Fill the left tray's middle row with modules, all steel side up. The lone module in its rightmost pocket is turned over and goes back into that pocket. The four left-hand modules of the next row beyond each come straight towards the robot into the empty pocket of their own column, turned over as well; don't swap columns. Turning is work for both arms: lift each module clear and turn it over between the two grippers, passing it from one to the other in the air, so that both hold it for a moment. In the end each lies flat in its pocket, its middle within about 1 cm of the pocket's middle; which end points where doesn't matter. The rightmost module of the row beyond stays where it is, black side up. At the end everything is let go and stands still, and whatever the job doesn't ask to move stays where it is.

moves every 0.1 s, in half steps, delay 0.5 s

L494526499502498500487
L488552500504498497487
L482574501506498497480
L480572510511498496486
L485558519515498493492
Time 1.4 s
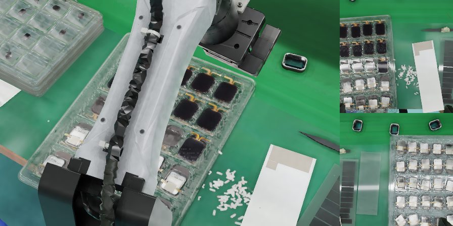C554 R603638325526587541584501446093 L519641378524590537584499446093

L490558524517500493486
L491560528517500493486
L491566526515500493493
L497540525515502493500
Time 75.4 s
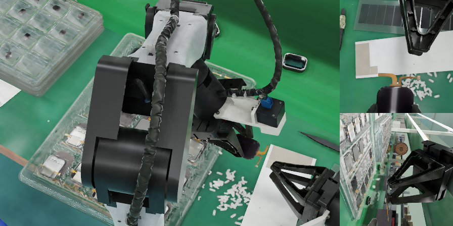C554 R537686360422504563492400496024 L529687370555581480451511413033

L499492484494500499490
L500492488
L501494494
L501494496
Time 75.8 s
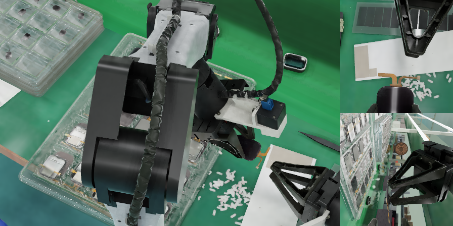C554 R537686360422504563492400496024 L529687369554581478450510414033

L502494500
L502496502
L502496502
hold
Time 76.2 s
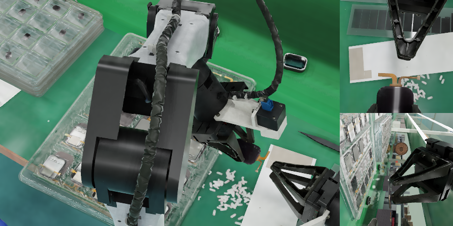C554 R537686360422504563492400496024 L529686367554581476450507414033

hold
hold
hold
hold
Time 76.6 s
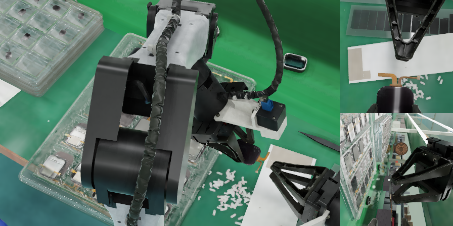C554 R537686360422504563492400496024 L529686367554581476450508414033

L511502494500506500490
L523502483500512500490
L533502473500520500490
L539502468500522500490
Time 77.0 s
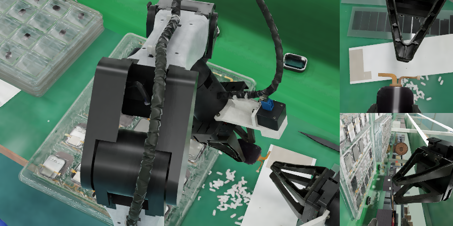C554 R537686360422504563492400496024 L529686367555580476450508414033

L533502473500520500490
L526502477500516500490
R500500500500500500476 L516502487500510500490
R500500500500500500476 L507502495
R500500500500500500492
hold
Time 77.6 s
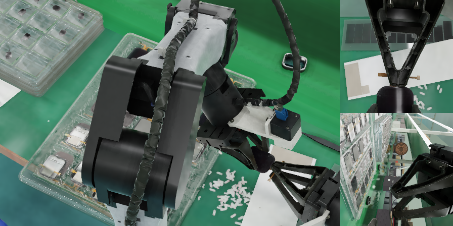C554 R537686360422504563492400496024 L535686362551580470440508420033

L500502500
hold
L500502502
L498502502500500500490
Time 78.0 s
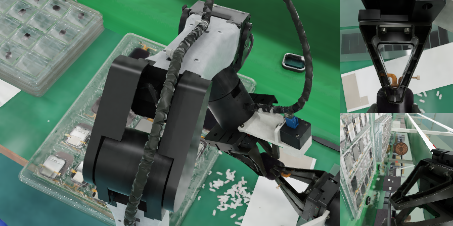C554 R537686360422504563491400496002 L537686360550580468437508423033

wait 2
L497502505500498500519
L495502507500496500519
R500500500470502524499 L486502513500492500514
R500500500439502551499 L479502518500488500500
R500500500409504575499 L472502524500484500500
R500500500389504591499 L470502524500482500500
R500502500377506599499 L472502524498482500500
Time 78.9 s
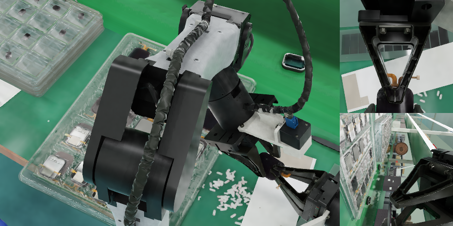C554 R537686360423504563492400496002 L537686360550580468437509423050

R500504500370506605499 L472502524498482500500
R500506500366506606499 L481502516498486500500
R500506500364506608499 L488502511498490500500
R500506500364506608499 L495502505
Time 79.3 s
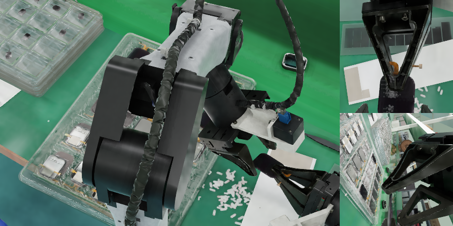C554 R537685360423504563520407530002 L533686363552580471441509419051

R500504500364506610499 L496502503
R500504500364506610499 L496502503
R500504500364506610499 L496502503
R500504498364506608499 L504502497498500500500
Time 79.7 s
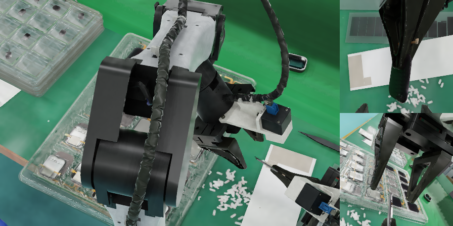C554 R537685360423504563557460572002 L531685366554580474446509416051

R500504500364506608499 L514504489498506500500
R500504500383504592499 L521504482498510502500
R500502500407504575499 L524504479498512502500
R500500500431504556499 L524506479498510502500
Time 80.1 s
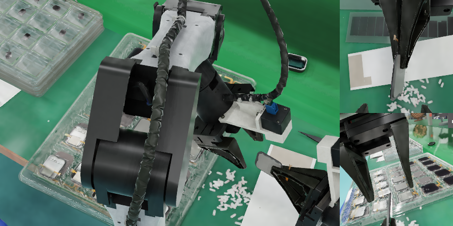C554 R537686360422504563559542570002 L530685366554580475447509416051

R500498500447502543499 L519506482498508502500
R500498500468502527499 L515506485498506502500
R500498500483500516499 L515506483498508502500
R500498500493500505499 L515506481498508502500
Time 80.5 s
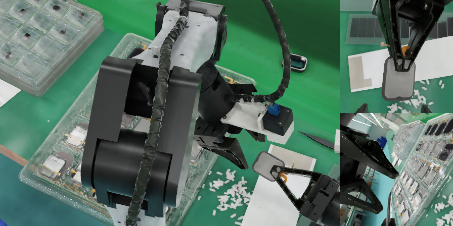C554 R537686360422505563523595522002 L533685364553580472443510418051

L513506483498508502500
L508506486496504503500
L504506489
L502506491
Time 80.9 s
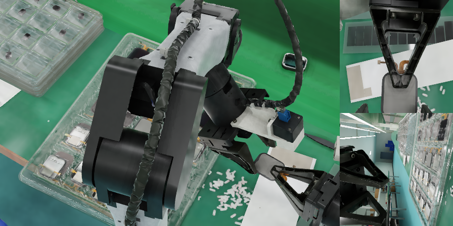C554 R537686360422505563509600504002 L535686363552580471440510420051

L502506491
L502506491
L502506491
L501506494
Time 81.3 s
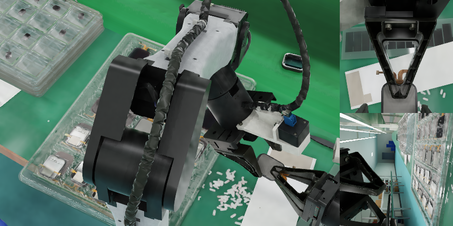C554 R537686360422505563508600502002 L537686362551580470438510422051

L499506494
L497506496
L498504498
hold
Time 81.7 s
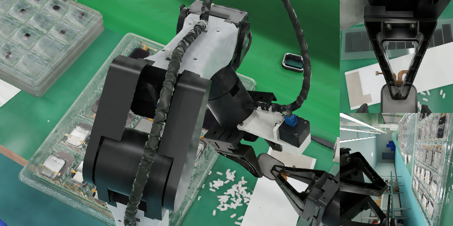C554 R537686360422505563508600502002 L537686361551580469438510422051

L498502500500502500474
L498502498502502500474
L498502498502500500485
L498502500502500500492
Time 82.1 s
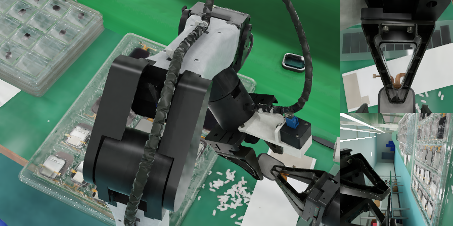C554 R537686360422505563509600503002 L537686361551580468438509422051

R498498500500500502523 L498500500502502500492
R498498500502500502523 L498500500502502500492
R500498500502500502516 L495500505502498500490
L490498510502496500490
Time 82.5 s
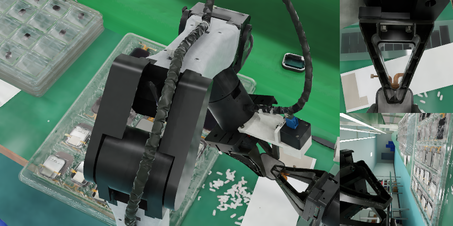C554 R537686360423505563509600503002 L537687361551580468438508422034

R500506500 L478498521502488500490
R500508500 L467498531502482500490
R500508500 L453498540502470500490
R500506500 L445498543502460500490
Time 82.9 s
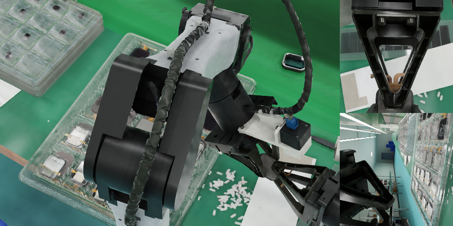C554 R537685360423504563509599505024 L537687360550580468438508422034

L442498546502454498490
L442494548504450497490
L444492550504448497490
L446492549504448497490
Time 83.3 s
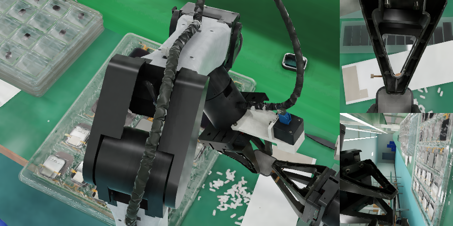C554 R537686360423504563509600505024 L533687364553580472445508417033

L447494551503448495490
L445494551505446495490
L445494553505446495490
L445494553505446495490
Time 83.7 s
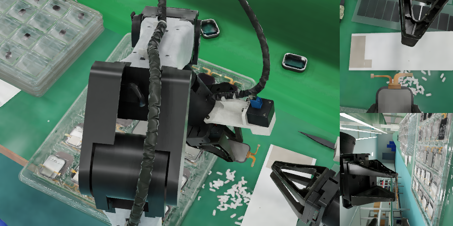C554 R537686360423504563508600504024 L521689371558581487470506405033

L444492556505446495490
L444494556506444497490
L442496556507444497490
L440496559507444497490
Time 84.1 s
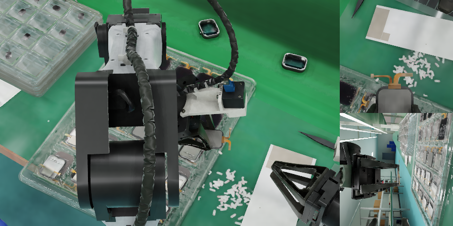C554 R537686360423504563508600504024 L513690377559581501493506400033

L437498561508444498490
L435498562508444498490
L435504562506444499490
L430508560506442501490
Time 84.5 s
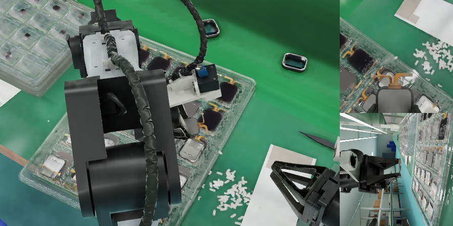C554 R537686360423504563508600504024 L505692384557580516520505402033

L428512561505442503490
L426518561505442503490
L427522563505440503490
L428526561505442503490
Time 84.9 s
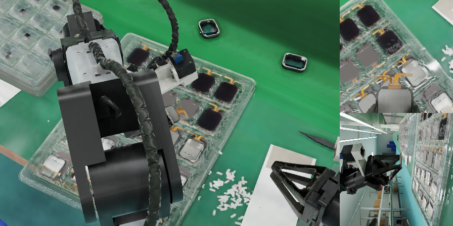C554 R537686360423504563508600504024 L495694391552579532549504413033

L442516550507454503490
L450516544507460505490
L457516539509462504490
L460520536507464505490
